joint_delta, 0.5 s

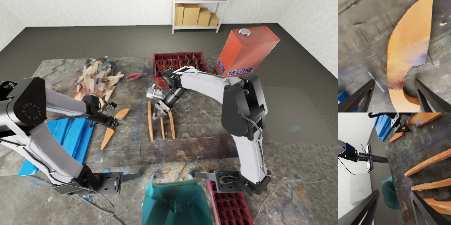R joints 35 135 109 -65 -49 -24, 293 58 191, -45 62 -64, 66 -26 -71, 64. L joints 13 121 50 -8 7 36, 329 371 15, 20 -8 -98, -41 -91 -1, 82. Camera 50 9 683, 46 -2 -89, -1 -100 2

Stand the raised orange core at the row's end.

L500501498500502497418
